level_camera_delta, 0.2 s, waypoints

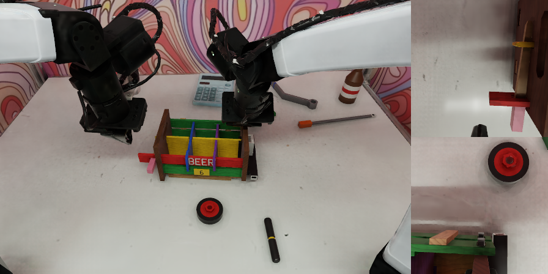R 78 396 477, 3 87 49, 100 0 -6, 10. L -166 363 394, 1 97 25, 99 2 -10, 0. Camera 495, -2 68 74, 100 3 0

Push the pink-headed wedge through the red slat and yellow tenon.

R500500500500500500490 L495520505500503499500
